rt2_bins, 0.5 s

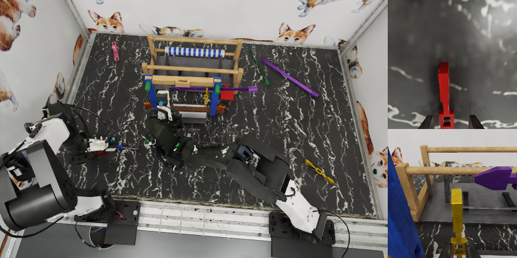R 359 148 113, 98 6 -19, 7 -100 4, 13. L 175 417 19, -3 8 -100, -95 -31 0, 33. Camera -33 35 801, 40 3 -92, 8 -100 1

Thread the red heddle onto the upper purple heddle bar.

0 128 127 128 128 128 128 255 128 128 128 128 128 128 178
